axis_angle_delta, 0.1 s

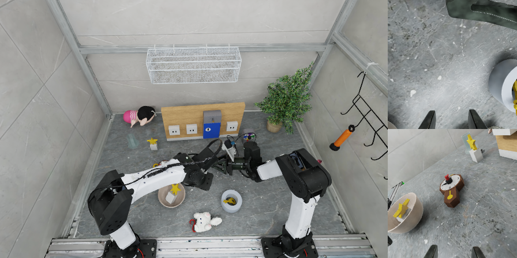R 329 -36 84, 16 96 -24, 83 -26 -49, 31. L 228 15 96, 20 -25 -95, -40 -90 16, 35. Camera -132 49 879, 65 0 -76, -1 -100 -1

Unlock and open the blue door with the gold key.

right position: 0.0 0.0 0.0; rotation: -0.03 -1.00 0.03 0.1; gripper: 3.0
left position: -2.7 -3.2 1.3; rotation: -0.18 -0.42 -0.89 23.1; gripper: 3.5
